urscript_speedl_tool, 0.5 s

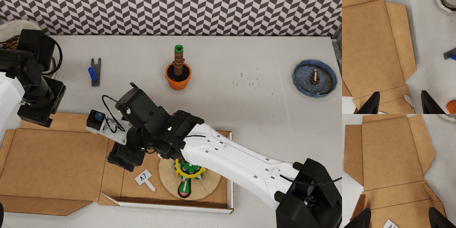R -134 703 280, -64 75 15, 24 2 97, 74. L -297 682 362, -12 98 17, 29 -13 95, 55. Camera 851, 0 89 46, 100 0 0

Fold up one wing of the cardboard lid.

speedl(in_tool([0.017, -0.002, 0.019, 0.10, 0.04, -0.14]), a=5) # right
rq_move(63) # right
speedl(in_tool([0.005, -0.033, -0.007, 0.11, -0.14, -0.21]), a=5) # left
rq_move(95) # left
